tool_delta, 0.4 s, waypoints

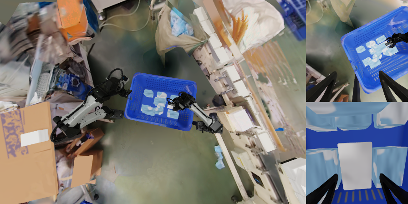R 186 1267 105, -25 96 11, 24 -5 97, 93. L -263 756 206, 32 86 41, 79 0 -61, 93. Camera 1753, -6 99 12, 100 7 0

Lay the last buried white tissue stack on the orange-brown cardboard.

R502490515507503497501 L500500500499501500501
